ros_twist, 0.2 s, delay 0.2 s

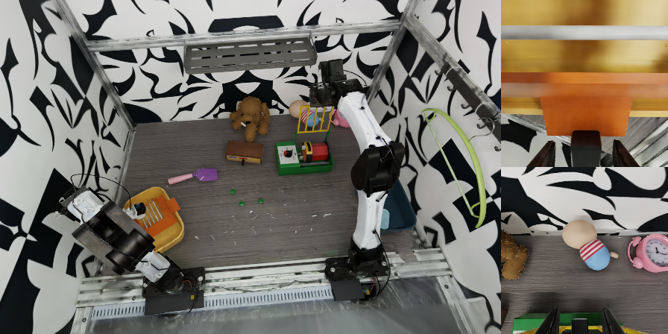R 556 -247 267, 69 0 -72, 0 -100 0, 32. L 159 487 81, 0 0 -100, -86 -52 0, 44. Camera -181 50 940, 56 -3 -83, -8 -100 -2

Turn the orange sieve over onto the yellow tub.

right_twist: {linear: {x: -0.038, y: -0.001, z: 0.033}, angular: {x: 0.00, y: 0.00, z: 0.00}}
right_gripper: {position: 0.032}
left_twist: {linear: {x: 0.000, y: 0.000, z: 0.000}, angular: {x: 0.00, y: 0.00, z: 0.00}}
left_gripper: {position: 0.043}
